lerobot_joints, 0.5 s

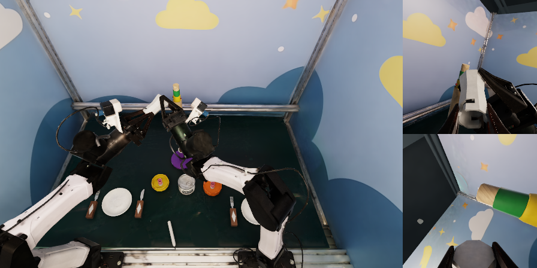R joints 45 105 71 68 7 74, 382 53 433, 67 50 56, 55 17 -82, 44. L joints -19 70 49 40 26 -22, 343 100 415, 66 -70 28, -76 -62 22, 34. Camera -125 -53 885, 64 -2 -77, -1 -100 2
{"right_j1.pos": 45.5, "right_j2.pos": 104.6, "right_j3.pos": 71.3, "right_j4.pos": 67.9, "right_j5.pos": 7.0, "right_j6.pos": 73.5, "right_grip.pos": 45, "left_j1.pos": -19.0, "left_j2.pos": 69.9, "left_j3.pos": 49.0, "left_j4.pos": 40.2, "left_j5.pos": 25.7, "left_j6.pos": -22.4, "left_grip.pos": 34}

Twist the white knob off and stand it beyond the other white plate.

{"right_j1.pos": 45.5, "right_j2.pos": 104.6, "right_j3.pos": 71.3, "right_j4.pos": 67.9, "right_j5.pos": 7.0, "right_j6.pos": 73.5, "right_grip.pos": 67, "left_j1.pos": -18.9, "left_j2.pos": 70.0, "left_j3.pos": 49.0, "left_j4.pos": 40.7, "left_j5.pos": 26.2, "left_j6.pos": -22.4, "left_grip.pos": 27}
